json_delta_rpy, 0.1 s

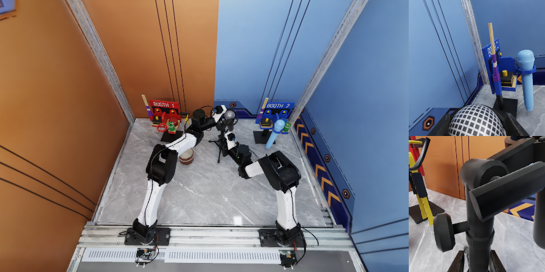R 477 -52 114, 84 53 -6, 54 -84 1, 27. L 528 -81 265, 41 -91 8, -87 -41 -25, 57. Camera -122 41 892, 63 1 -78, 1 -100 -1

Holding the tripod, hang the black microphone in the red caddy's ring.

{"right": {"position": {"x": -0.2, "y": 0.6, "z": 0.0}, "grip": 0.00}, "left": {"position": {"x": -0.3, "y": 0.1, "z": 0.2}, "rotation": {"roll": 0.0, "pitch": -0.2, "yaw": -0.1}, "grip": 0.17}}
